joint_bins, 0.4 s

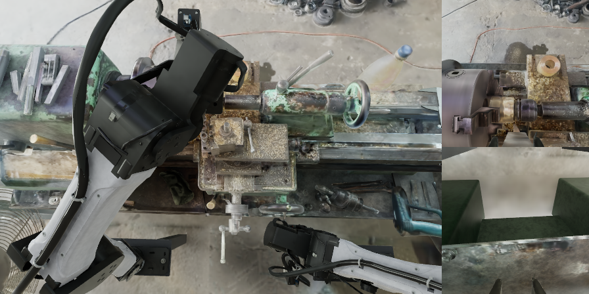R joints 73 81 27 -28 7 -107, 80 -122 906, 15 10 -98, 0 99 11, 21. L joints -40 103 132 -82 -27 -30, 354 111 1301, 72 0 -69, -1 -100 -1, 23. Camera 102 52 1722, 28 2 -96, 2 -100 -2

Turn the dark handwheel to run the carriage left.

131 139 150 80 139 132 56 128 128 128 128 128 128 0
